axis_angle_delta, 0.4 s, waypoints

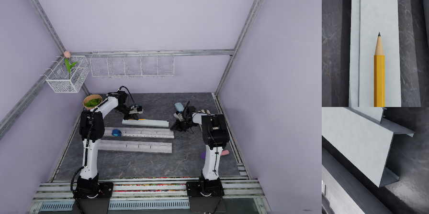R 367 -142 31, 6 78 -62, 15 -62 -77, 0. L 441 107 59, -6 -59 -80, -100 9 0, 6. Camera -123 -58 877, 63 -1 -77, -1 -100 0

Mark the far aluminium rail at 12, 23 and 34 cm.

right position: 0.5 -0.3 4.6; rotation: -0.26 -0.97 -0.02 7.7
left position: 0.1 0.2 -2.4; rotation: 0.99 -0.12 0.06 6.1; gripper: 0.0
